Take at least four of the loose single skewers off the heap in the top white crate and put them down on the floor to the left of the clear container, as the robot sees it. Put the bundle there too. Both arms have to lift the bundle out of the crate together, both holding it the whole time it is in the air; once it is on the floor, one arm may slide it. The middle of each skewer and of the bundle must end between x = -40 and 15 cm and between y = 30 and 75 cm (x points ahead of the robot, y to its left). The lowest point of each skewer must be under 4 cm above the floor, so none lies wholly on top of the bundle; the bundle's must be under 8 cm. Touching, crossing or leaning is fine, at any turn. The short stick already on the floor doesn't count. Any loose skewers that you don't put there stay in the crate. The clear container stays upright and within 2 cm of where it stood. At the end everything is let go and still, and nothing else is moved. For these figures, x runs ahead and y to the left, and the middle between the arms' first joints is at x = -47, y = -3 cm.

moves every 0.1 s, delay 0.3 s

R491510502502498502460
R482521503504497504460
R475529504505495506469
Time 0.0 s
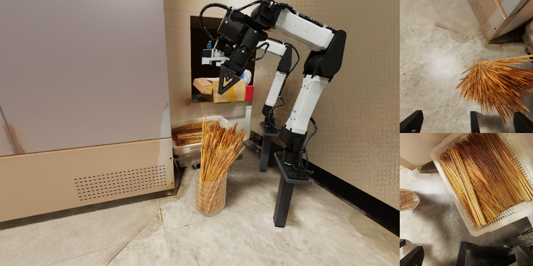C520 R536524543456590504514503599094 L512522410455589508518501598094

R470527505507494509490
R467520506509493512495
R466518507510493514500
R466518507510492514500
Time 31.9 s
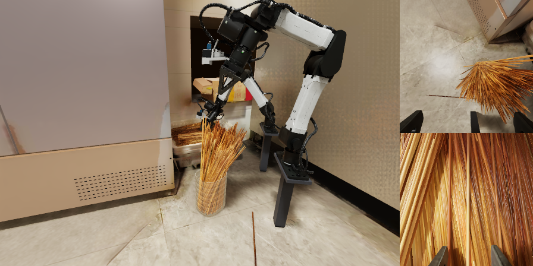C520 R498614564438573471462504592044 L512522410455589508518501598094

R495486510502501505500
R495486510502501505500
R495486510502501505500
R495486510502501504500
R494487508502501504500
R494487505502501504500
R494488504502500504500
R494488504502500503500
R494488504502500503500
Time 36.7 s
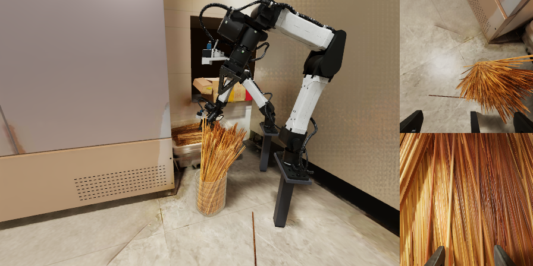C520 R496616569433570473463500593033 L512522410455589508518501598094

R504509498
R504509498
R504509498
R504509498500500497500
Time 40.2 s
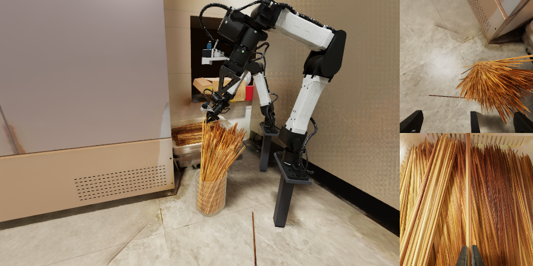C520 R503597561430570486463481591005 L512522410455589508518501598094

hold
hold
R511500490500497498500
R522500479500493495500
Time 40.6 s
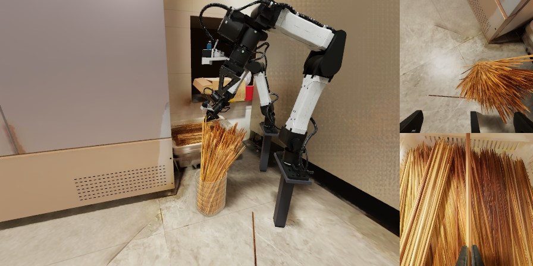C520 R503596561429570488463479591005 L512522410455589508518501598094

R532499470500490493500
R526500475499491493500
R528506471498489491500
R531512467497488488500
R537515459497485486500
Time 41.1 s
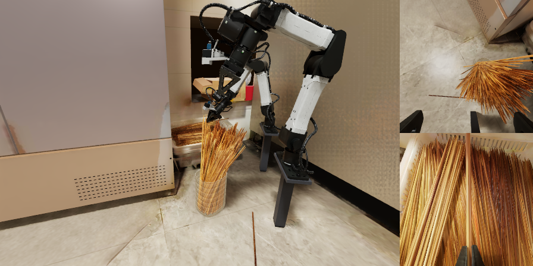C520 R509594555432572485457478588005 L512522410455589508518501598094

R538516457497484486500
R537517458498483486500
R535518462498485486500
R534519462499484485500
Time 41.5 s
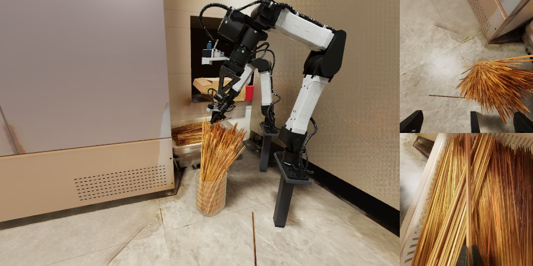C520 R516596546441577477445481581005 L512522410455589508518501598094

R534521462500484485500
R531519466500486486500
R532521466501486486500
R532523466502485485500
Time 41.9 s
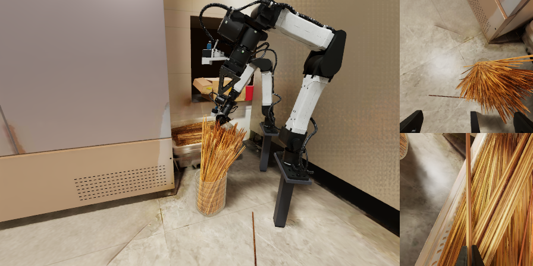C520 R523601535453583469430487570005 L512522410455589508518501598094

R530522470501486486500
R531525469502486485500
R533530469502486483500
R534531470502487482500
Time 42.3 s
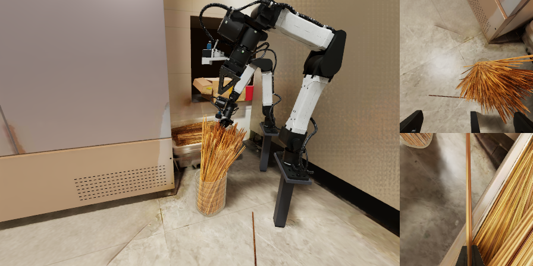C520 R528604524464587465419489557005 L512522410455589508518501598094

R535532470502488483500
R535531470503488484500
R536533467503488485500
R528526478502492488500
